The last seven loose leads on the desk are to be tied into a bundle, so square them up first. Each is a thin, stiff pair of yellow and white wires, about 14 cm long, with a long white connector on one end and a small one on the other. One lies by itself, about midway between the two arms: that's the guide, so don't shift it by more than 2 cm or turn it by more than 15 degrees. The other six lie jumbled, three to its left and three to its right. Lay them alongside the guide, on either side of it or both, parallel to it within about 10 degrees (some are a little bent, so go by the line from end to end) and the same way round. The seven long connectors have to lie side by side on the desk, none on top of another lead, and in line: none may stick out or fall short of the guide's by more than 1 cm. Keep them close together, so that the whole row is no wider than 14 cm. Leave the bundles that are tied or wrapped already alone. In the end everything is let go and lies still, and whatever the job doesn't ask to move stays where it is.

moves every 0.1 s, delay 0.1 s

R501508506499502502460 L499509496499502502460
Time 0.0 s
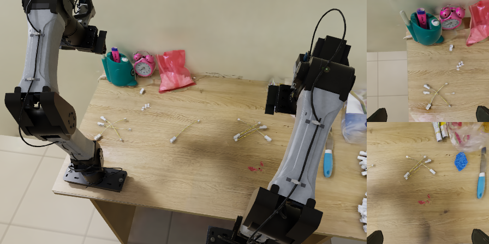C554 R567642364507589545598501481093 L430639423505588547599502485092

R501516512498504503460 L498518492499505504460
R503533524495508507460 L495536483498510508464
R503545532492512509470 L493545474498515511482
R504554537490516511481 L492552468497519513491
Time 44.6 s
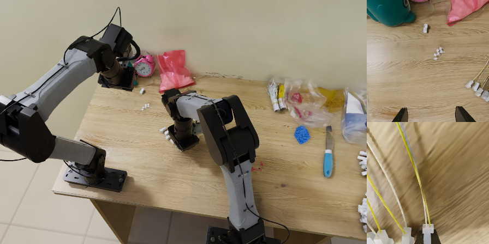C554 R500718381499600499554500416010 L453667412507591542598501482050

R502509496497500499505
R502509495497500499500
R502509495497500499500
R502509495497500499500
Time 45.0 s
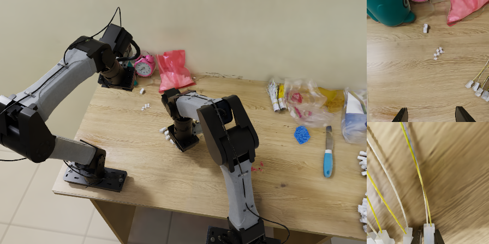C554 R499717381499600500554500416014 L453667412507591542598501482050

R502506495
R502504496498500500500
R501493497500500501500
R501482498503500502500
R500473499505500503500
R500463499507500504500
R507445502508496504500
R515434503508491502500
R528428513513482501536
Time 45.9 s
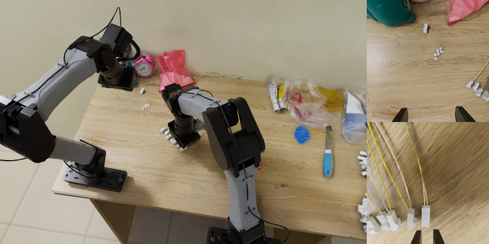C554 R501704380498600504557504418023 L453667412507591542598501482050

R540425521518474500536
R552432522519468495517
R554438520519464491500
R554447518518462487500
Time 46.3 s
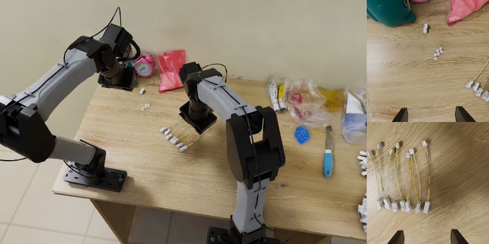C554 R516686388497598520576515437050 L453667412507591542598501482050

R554451516517462484500
R552456515516464482500
R549458515515465481500
R539465511512471483500
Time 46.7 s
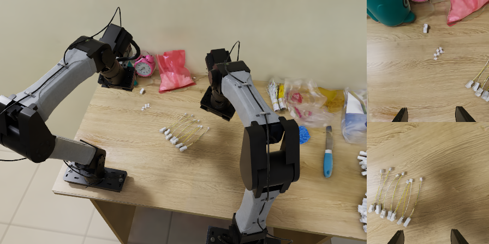C554 R531678392503595531592510462050 L453667412507591542598501482050

R530471508509477485500
R517477503507484490500
R510480501506490495500
R506481500506494497500
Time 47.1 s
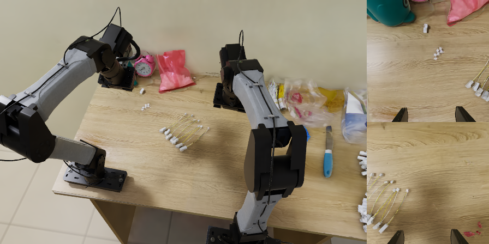C554 R537675395507593536598501479050 L453667412507591542598501482050

R505482499505497499500
R504482499505498499500
R504482499505499500500
R503484499505499500500
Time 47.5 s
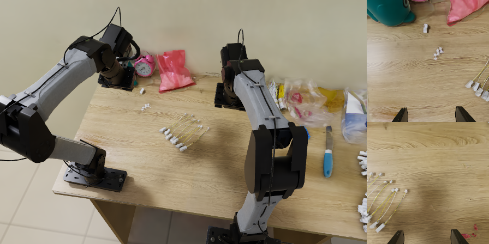C554 R538673395507592538598500482050 L453667412507591542598501482050

R502490499
R501497499
hold
R500502500
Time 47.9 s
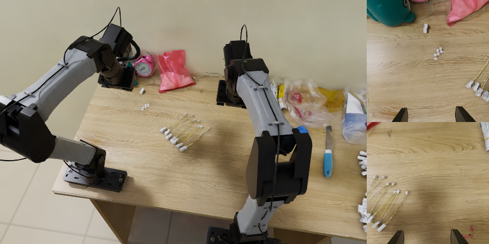C554 R539670395507591541598500482050 L453667412507591542598501482050

R499502500
R499502500
R499502500
R499502500
R499502500
R499502500
R499502500
R499502500
R499502499
R500502500
R500502500
R500502499
R500502499
R500502499
R500502499
hold
R500502499
R500502499
R500502499
hold
R500502499
hold
R500502499
hold
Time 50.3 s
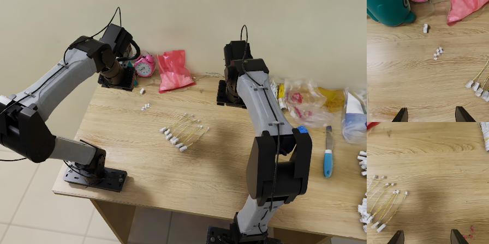C554 R539670395507591541598500482050 L453667412507591542598501482050

done
